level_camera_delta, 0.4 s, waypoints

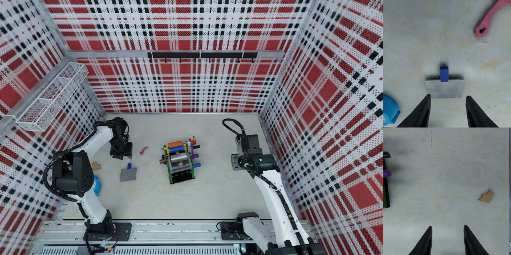R 220 683 377, 2 85 52, 99 -7 9, 40. L -352 791 457, 3 100 -1, 99 -3 11, 44. Camera 879, 0 76 65, 100 0 0

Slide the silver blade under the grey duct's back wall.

R505492504498509508501 L497520497497499502500
